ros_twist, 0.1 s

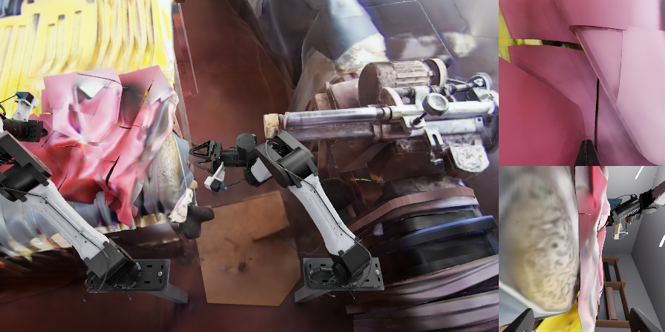R 367 139 -1, 5 100 -5, 1 5 100, 78. L 439 629 42, 48 -11 -87, -12 -99 6, 0. Camera -123 -27 887, 46 -1 -89, -1 -100 1

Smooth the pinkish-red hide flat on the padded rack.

right_twist: {linear: {x: 0.000, y: 0.000, z: 0.000}, angular: {x: 0.00, y: 0.00, z: 0.00}}
right_gripper: {position: 0.080}
left_twist: {linear: {x: -0.002, y: -0.002, z: -0.059}, angular: {x: 0.00, y: 0.03, z: 0.01}}
left_gripper: {position: 0.000}
